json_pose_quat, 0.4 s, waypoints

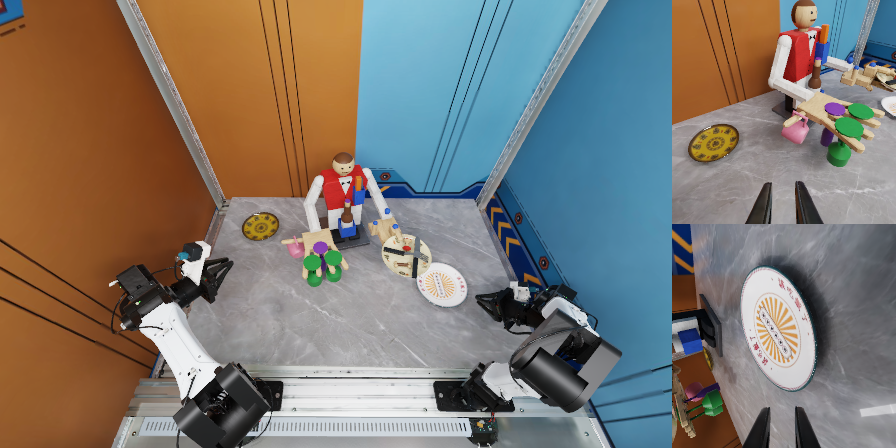R 241 -379 90, 60 47 -65, -51 -40 -76, 17. L 250 339 286, 80 -55 -24, -57 -82 -1, 17. Camera -123 55 885, 64 1 -77, 0 -100 -1
{"right": {"position": [0.241, -0.379, 0.090], "rotation": [0.378, -0.815, 0.398, -0.185], "gripper": 0.017}, "left": {"position": [0.250, 0.339, 0.286], "rotation": [0.179, 0.751, -0.236, 0.590], "gripper": 0.017}}

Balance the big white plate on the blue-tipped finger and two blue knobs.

{"right": {"position": [0.234, -0.382, 0.050], "rotation": [0.423, -0.786, 0.394, -0.219]}, "left": {"rotation": [0.178, 0.751, -0.237, 0.590], "gripper": 0.016}}
